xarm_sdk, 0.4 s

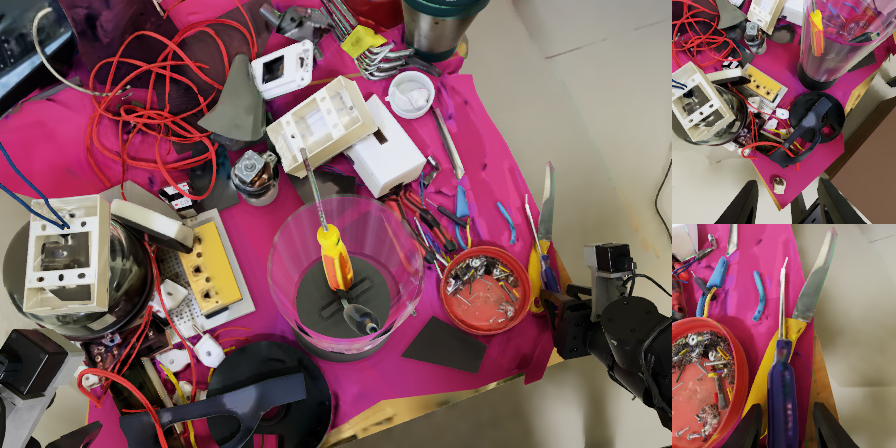R 251 -282 24, 72 13 -69, -2 -98 -21, 39. L 200 255 335, 39 -40 -83, -71 -71 1, 44. Camera 142 48 863, 31 -7 -95, -21 -98 0
right.set_servo_cartesian([251.5, -282.4, 23.8, -162.8, -44.1, -13.3])
right.set_gripper_position(359)
left.set_servo_cartesian([199.8, 255.2, 334.7, 179.3, -34.1, -44.7])
left.set_gripper_position(410)

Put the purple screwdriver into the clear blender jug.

right.set_servo_cartesian([248.7, -279.4, 20.9, -162.6, -43.1, -12.3])
right.set_gripper_position(357)
left.set_servo_cartesian([199.9, 255.2, 334.6, 179.3, -34.1, -44.7])
left.set_gripper_position(415)
